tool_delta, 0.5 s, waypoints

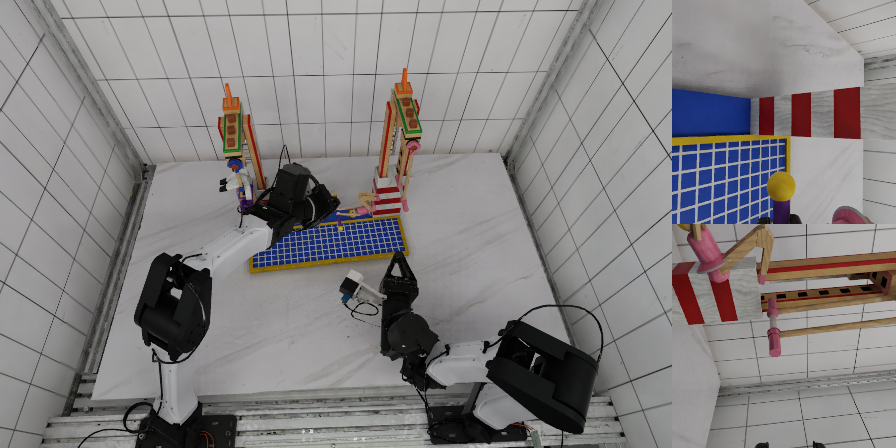R 130 729 395, 10 -9 99, 5 -99 -10, 21. L -2 776 576, 60 56 57, 63 -77 10, 6. Camera 933, 0 83 55, 100 0 0

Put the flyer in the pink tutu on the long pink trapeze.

R500498500500500499501 L501518513497505499494
